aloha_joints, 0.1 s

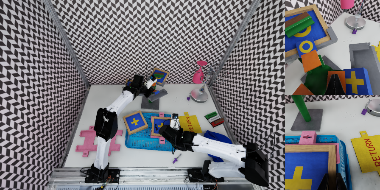R joints 59 74 46 -32 45 51, 252 -119 140, 78 -7 -62, -9 -100 0, 13. L joints -25 124 110 -23 25 19, 515 -13 195, 48 -69 -55, -83 -56 -2, 0. Camera -107 58 905, 63 1 -78, -1 -100 -1
[-0.432, 2.156, 1.911, -0.394, 0.433, 0.328, 0.00, 1.025, 1.289, 0.807, -0.562, 0.779, 0.892, 0.13]

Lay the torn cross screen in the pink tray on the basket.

[-0.435, 2.164, 1.906, -0.406, 0.432, 0.322, 0.00, 1.020, 1.291, 0.764, -0.518, 0.771, 0.880, 0.00]
